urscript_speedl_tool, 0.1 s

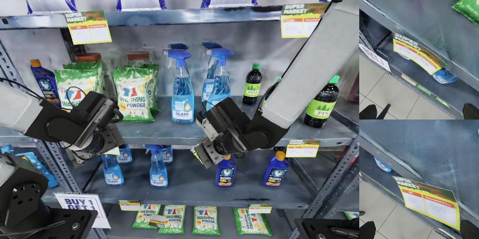R 94 361 418, -22 70 68, 84 -22 50, 92. L -254 329 399, -22 71 67, 85 -20 49, 92. Camera 356, -1 51 86, 100 3 0

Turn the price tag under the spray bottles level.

speedl(in_tool([-0.041, -0.014, 0.041, 0.03, -0.05, -0.01]), a=5) # right
rq_move(0) # right
speedl(in_tool([0.000, 0.000, 0.000, 0.00, 0.00, 0.00]), a=5) # left
rq_move(0) # left
